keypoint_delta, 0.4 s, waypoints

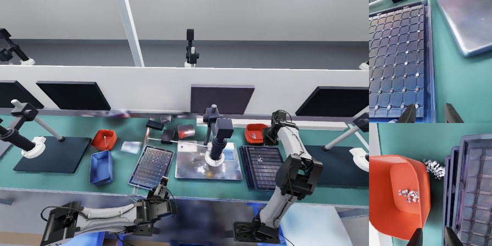R 482 769 474, 19 93 30, -3 31 -95, 26. L -133 836 218, 9 63 77, 94 21 -28, 33. Camera 890, -1 78 62, 100 1 0

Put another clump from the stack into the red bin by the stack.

R500501501502498504501501496 L502501501500494507491492506
